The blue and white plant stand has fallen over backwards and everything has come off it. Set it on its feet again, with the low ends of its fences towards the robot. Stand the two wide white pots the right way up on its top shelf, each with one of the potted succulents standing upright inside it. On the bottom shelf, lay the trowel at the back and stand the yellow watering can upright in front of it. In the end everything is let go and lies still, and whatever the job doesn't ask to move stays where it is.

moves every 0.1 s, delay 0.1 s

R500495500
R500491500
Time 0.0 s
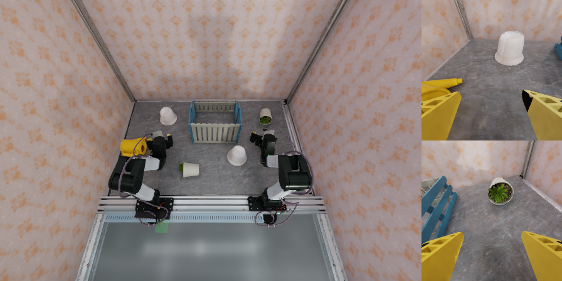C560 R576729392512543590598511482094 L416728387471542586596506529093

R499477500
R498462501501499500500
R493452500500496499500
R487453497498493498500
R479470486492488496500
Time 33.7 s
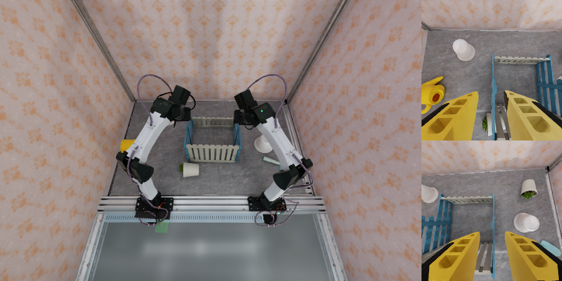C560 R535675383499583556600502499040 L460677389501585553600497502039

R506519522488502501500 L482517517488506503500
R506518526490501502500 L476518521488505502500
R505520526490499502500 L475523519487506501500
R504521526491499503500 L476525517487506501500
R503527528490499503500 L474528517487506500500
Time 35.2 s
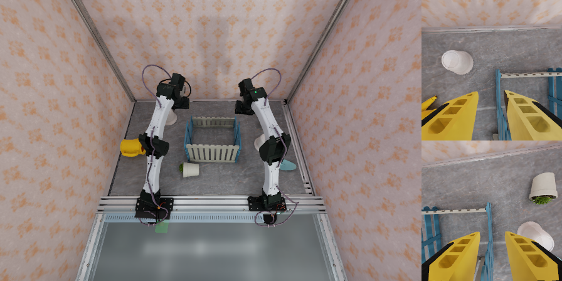C560 R540697409496593537600506495040 L457691417506590543600495496039

R492540498487498498500 L504543490486498506500
R491541497487498497500 L502547489485498506500
R491544495486498497500 L502550487483499505500
R489542493486497497500 L500549486483499505500
R488538491487497497500 L502543487485500504500
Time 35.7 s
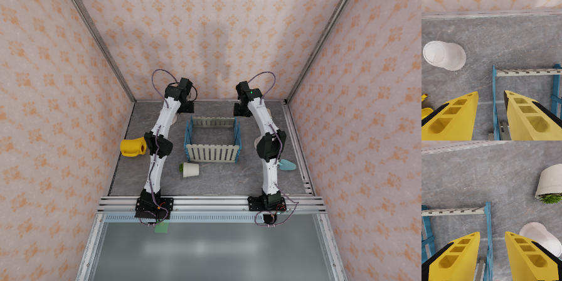C560 R540706411498595530600504495040 L461701415503594535600497498039

R489534491488497497500 L502540485486500504500
R490530491489497497500 L503536485487501503500
R493527492490498498500 L503530487489501503500
R493527492490498498500 L504521491492501501500
R493526492490498498500 L505520492493501501500
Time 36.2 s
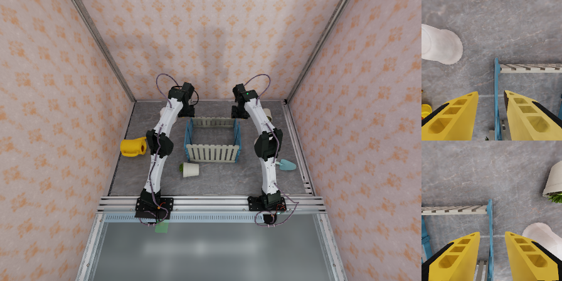C560 R537711410499596526600502497040 L460710413500597525600500499039

R493528491489498498500 L505523491492501501500
R492529491489498497500 L505526490491501501500
R492528490489498497500 L505527489491501501500
R493524491490498498500 L505524491492501501500
R495521491491498498500 L505519493493501501500
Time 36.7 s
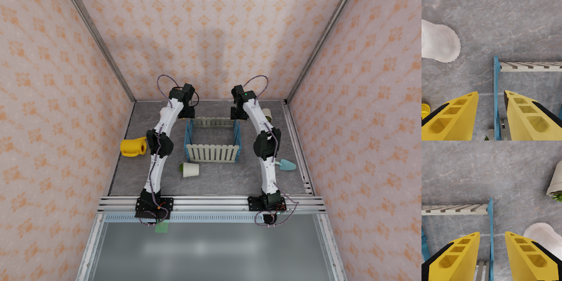C560 R536714410499597524600501498040 L461713412500598522600500499039

R496519492492499498500 L505514495495501501500
R496519492492499498500 L504514494495501501500
R496519492492499498500 L503515492494501501500
R496519492492499498500 L503515492494501501500
R496517493493499499500 L503514492494501501500
